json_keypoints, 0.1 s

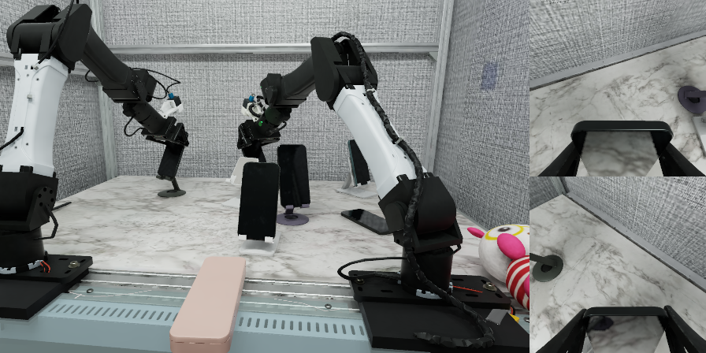R 564 20 151, 58 54 -61, 68 -73 0, 73. L 536 247 157, 70 -33 -63, -41 -91 2, 73. Camera -438 -124 276, 97 10 -22, 10 -100 0
{"right": {"points": [494.2, -44.8, 224.9, 531.8, 53.7, 151.1, 595.4, -14.1, 151.5]}, "left": {"points": [451.6, 286.2, 233.2, 516.7, 204.3, 158.3, 555.0, 288.9, 156.7]}}

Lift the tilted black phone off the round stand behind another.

{"right": {"points": [494.2, -44.8, 224.9, 536.3, 48.9, 151.1, 590.9, -9.2, 151.5]}, "left": {"points": [450.3, 287.0, 227.0, 519.7, 209.6, 154.4, 553.5, 284.3, 153.4]}}
